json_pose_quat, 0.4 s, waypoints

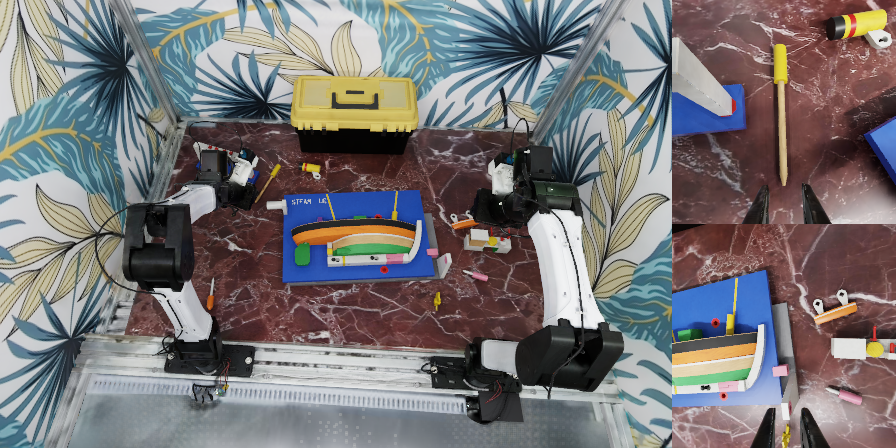R 300 -279 225, 44 21 -88, -2 -97 -25, 16. L 433 268 61, 56 -28 -77, -39 -92 6, 21. Camera -179 10 979, 50 2 -87, 5 -100 1
{"right": {"position": [0.300, -0.279, 0.225], "rotation": [0.118, -0.967, 0.039, -0.220], "gripper": 0.016}, "left": {"position": [0.433, 0.268, 0.061], "rotation": [0.092, 0.925, -0.176, 0.322], "gripper": 0.021}}

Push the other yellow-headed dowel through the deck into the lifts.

{"right": {"position": [0.300, -0.280, 0.225], "rotation": [0.118, -0.967, 0.039, -0.221], "gripper": 0.014}, "left": {"position": [0.439, 0.269, 0.060], "rotation": [0.093, 0.921, -0.180, 0.333]}}
